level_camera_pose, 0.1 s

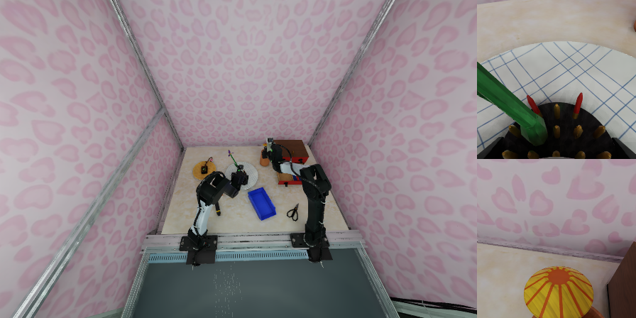R 196 726 715, -20 29 93, 98 1 21, 8. L 16 866 574, 20 47 86, 97 1 -23, 76. Camera 887, 0 77 64, 100 1 0
R549682429480529593598501521008 L504716394520547586597501477076

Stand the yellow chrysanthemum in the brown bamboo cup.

R548682429481527594598500520007 L504716394520546586597501477064
